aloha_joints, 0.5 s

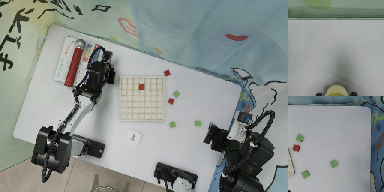R joints -12 76 97 -83 -7 -12, 277 -269 308, 48 2 -88, 4 -100 0, 94. L joints -1 93 42 1 -1 -1, 392 224 48, 65 0 -76, 1 -100 0, 29. Camera 272 18 1034, 4 1 -100, 31 -95 0
[-0.021, 1.620, 0.739, 0.014, -0.019, -0.021, 0.31, -0.209, 1.328, 1.698, -1.446, -0.118, -0.215, 1.00]

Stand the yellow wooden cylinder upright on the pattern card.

[-0.054, 1.446, 0.809, -0.247, -0.033, -0.044, 0.27, -0.209, 1.328, 1.698, -1.446, -0.118, -0.215, 1.00]
